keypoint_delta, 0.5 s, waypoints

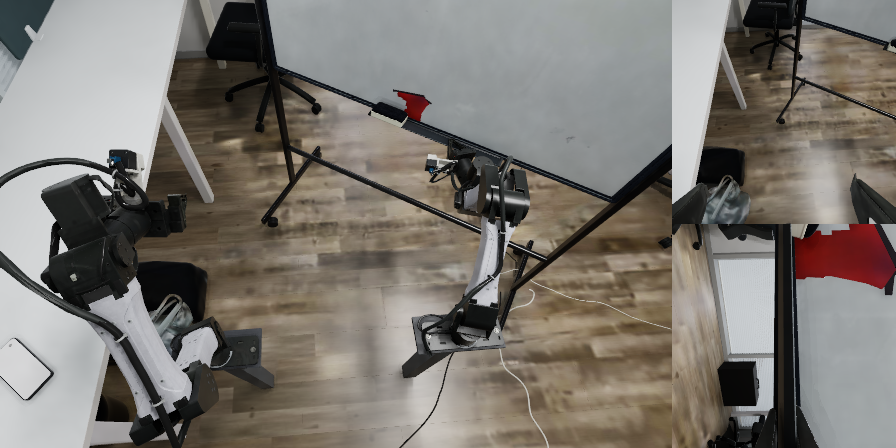R 368 898 797, -21 1 98, 2 -100 2, 9. L -334 566 367, 0 57 82, 100 0 0, 91. Camera 896, 0 87 49, 100 0 0

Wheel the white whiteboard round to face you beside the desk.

R479500470485491496485509495 L500500500505500500496500500
